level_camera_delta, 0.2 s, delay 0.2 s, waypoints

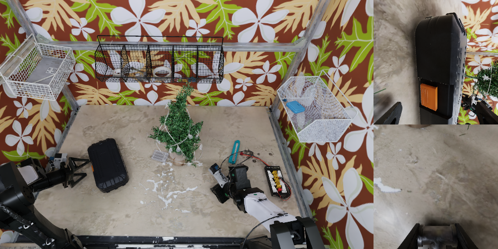R 133 856 364, -37 80 48, 80 1 61, 45. L -440 817 428, 68 44 59, 41 -89 19, 90. Camera 877, 0 77 64, 100 0 0

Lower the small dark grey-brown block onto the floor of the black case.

R514478484500504499493 L494500510501496496501
